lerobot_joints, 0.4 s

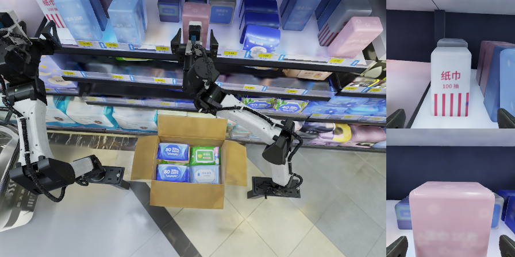R joints 62 117 119 20 60 -20, 379 -1 492, 98 0 18, 0 -100 1, 93. L joints 24 67 73 2 21 -6, 374 499 489, 99 5 13, 4 -100 5, 93. Camera -149 -21 966, 39 1 -92, 7 -100 2
{"right_j1.pos": 61.9, "right_j2.pos": 117.2, "right_j3.pos": 118.9, "right_j4.pos": 19.7, "right_j5.pos": 59.8, "right_j6.pos": -19.6, "right_grip.pos": 99, "left_j1.pos": 23.7, "left_j2.pos": 66.9, "left_j3.pos": 72.6, "left_j4.pos": 2.1, "left_j5.pos": 20.6, "left_j6.pos": -5.7, "left_grip.pos": 99}

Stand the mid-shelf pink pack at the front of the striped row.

{"right_j1.pos": 64.8, "right_j2.pos": 111.1, "right_j3.pos": 111.3, "right_j4.pos": 24.1, "right_j5.pos": 63.1, "right_j6.pos": -22.9, "right_grip.pos": 100, "left_j1.pos": 16.3, "left_j2.pos": 58.7, "left_j3.pos": 68.9, "left_j4.pos": 0.3, "left_j5.pos": 14.3, "left_j6.pos": -2.9, "left_grip.pos": 100}
